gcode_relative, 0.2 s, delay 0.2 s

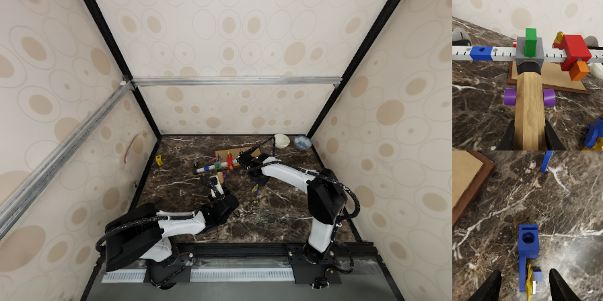R 329 -124 86, 29 -30 -91, -72 -69 0, 49. L 276 83 131, 95 -3 -32, 8 -95 31, 28. Camera -55 64 799, 63 -1 -77, -1 -100 0

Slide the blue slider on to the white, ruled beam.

T1 G91 G1 X2.5 Y-1.5 Z-6.2 A0.6 B0.0 C0.2 S49.5
T2 G91 G1 X0.0 Y0.0 Z0.0 A0.0 B0.0 C0.0 S0.0
